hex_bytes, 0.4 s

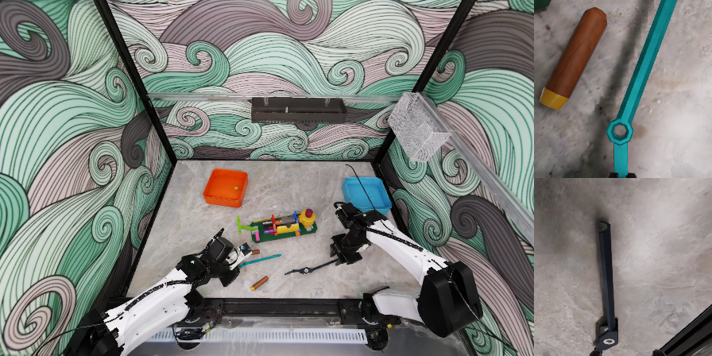R 258 804 291, -24 96 -12, 36 -3 -93, 31. L -108 847 271, 41 87 28, 58 -1 -82, 7. Camera 887, 0 76 65, 100 -1 0

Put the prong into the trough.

7F77FA9837FB7FF7FCAAC800800800800800800FFF
